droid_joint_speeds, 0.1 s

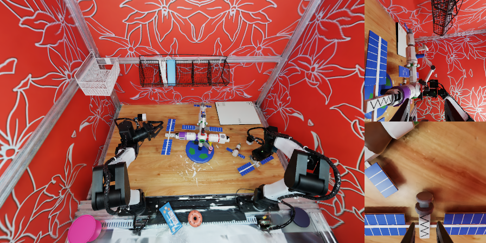R joints -16 84 48 -49 -3 -42, 238 -364 44, 10 4 -99, 41 -91 1, 28. L joints 8 79 35 35 64 -73, 348 193 237, 53 -84 -5, -10 -13 99, 44. Camera -148 96 863, 64 -2 -77, -3 -100 1

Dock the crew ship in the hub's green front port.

[0.11, 0.14, 0.30, -0.25, 0.04, 0.47, 0.70, -0.63, -0.46, 0.00, -0.48, -1.01, 0.29, 0.53]
